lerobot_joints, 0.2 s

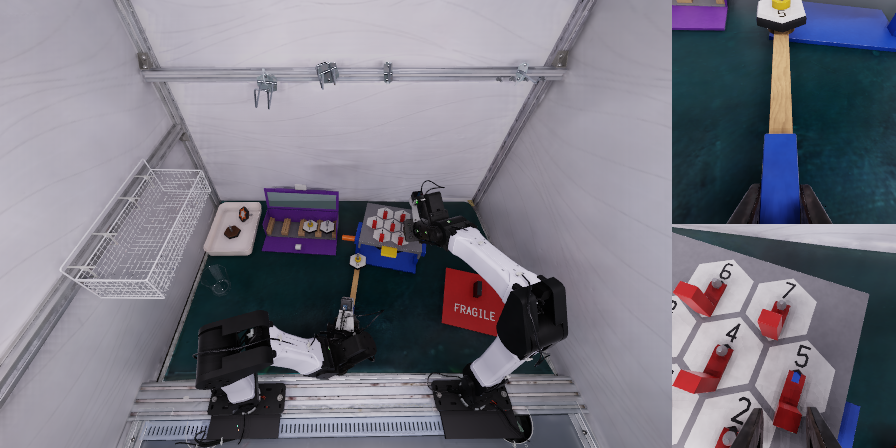R joints 17 95 81 -34 8 7, 442 -194 202, 66 5 -75, 8 -100 0, 27. L joints -76 95 33 10 -49 -48, 203 20 59, 83 -22 -51, -21 -98 8, 20. Camera -133 64 887, 66 -1 -75, -2 -100 0
{"right_j1.pos": 17.4, "right_j2.pos": 95.3, "right_j3.pos": 80.7, "right_j4.pos": -34.3, "right_j5.pos": 8.2, "right_j6.pos": 6.9, "right_grip.pos": 30, "left_j1.pos": -76.0, "left_j2.pos": 94.5, "left_j3.pos": 33.0, "left_j4.pos": 10.3, "left_j5.pos": -49.1, "left_j6.pos": -48.1, "left_grip.pos": 22}

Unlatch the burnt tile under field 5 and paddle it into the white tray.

{"right_j1.pos": 17.4, "right_j2.pos": 95.3, "right_j3.pos": 80.7, "right_j4.pos": -34.3, "right_j5.pos": 8.2, "right_j6.pos": 6.9, "right_grip.pos": 29, "left_j1.pos": -79.4, "left_j2.pos": 103.1, "left_j3.pos": 41.5, "left_j4.pos": 3.1, "left_j5.pos": -54.6, "left_j6.pos": -51.9, "left_grip.pos": 10}
